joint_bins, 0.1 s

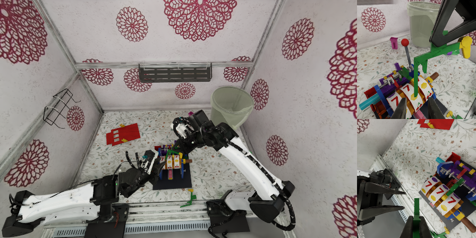R joints 37 76 90 -68 -30 10, 196 -49 325, 12 69 -71, 65 -60 -47, 8. L joints -76 53 41 -10 -31 -16, 157 20 272, 69 -65 -31, -67 -74 7, 25. Camera -116 -46 884, 65 -3 -76, -4 -100 0

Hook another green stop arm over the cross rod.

128 128 128 128 129 128 0 126 126 128 126 126 127 67
